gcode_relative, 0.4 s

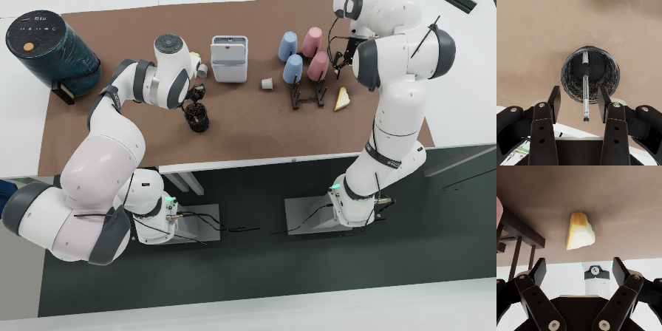R 411 -421 78, -69 16 -71, -23 -97 0, 87. L 304 209 165, 5 7 -100, 32 -95 -5, 44. Camera -221 28 1098, 29 -2 -96, -8 -100 -1

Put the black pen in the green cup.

T1 G91 G1 X0.0 Y0.0 Z0.0 A0.0 B0.0 C0.0 S87.6
T2 G91 G1 X-18.4 Y-6.8 Z-22.0 A-0.3 B1.6 C-0.2 S43.9
